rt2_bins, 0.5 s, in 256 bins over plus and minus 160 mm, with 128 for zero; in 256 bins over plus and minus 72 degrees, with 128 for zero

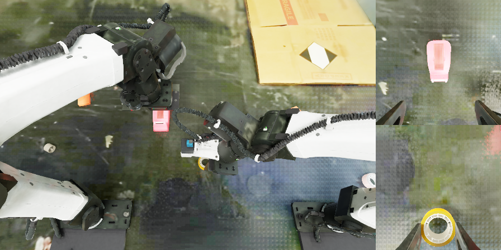R 136 10 44, 1 44 -90, 100 -2 0, 41. L 261 153 131, 22 -1 -98, 0 -100 1, 87. Camera -30 61 595, 45 1 -89, 1 -100 0

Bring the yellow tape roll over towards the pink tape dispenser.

0 128 128 127 128 128 129 255 128 128 128 128 128 128 15
